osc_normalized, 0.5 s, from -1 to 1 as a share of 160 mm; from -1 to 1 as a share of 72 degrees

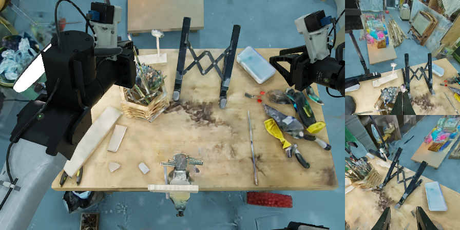R 404 -250 255, 67 55 -50, 53 -82 -19, 36. L 412 82 327, 80 -43 -41, -41 -90 15, 3. Camera 65 22 816, 37 -3 -93, -8 -100 0

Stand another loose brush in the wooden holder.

[0.000, 0.000, 0.000, 0.000, 0.000, 0.000, 0.22, -0.002, 0.002, -0.077, 0.000, 0.000, 0.000, 1.00]
